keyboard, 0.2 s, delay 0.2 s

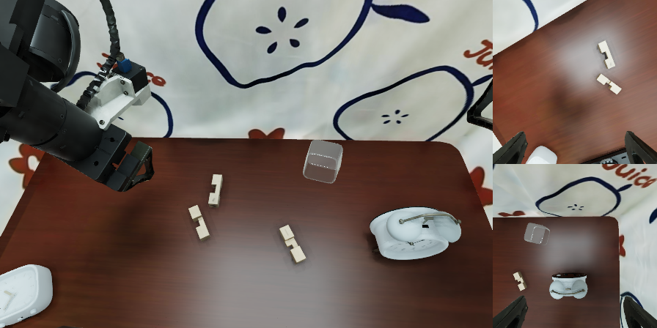R 288 238 203, 2 87 49, 100 0 -6, 93. L -194 338 222, 10 96 28, 87 5 -49, 93. Camera 552, -3 85 53, 100 4 0

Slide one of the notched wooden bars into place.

L> d12 f20 s4 k2 e5 j2
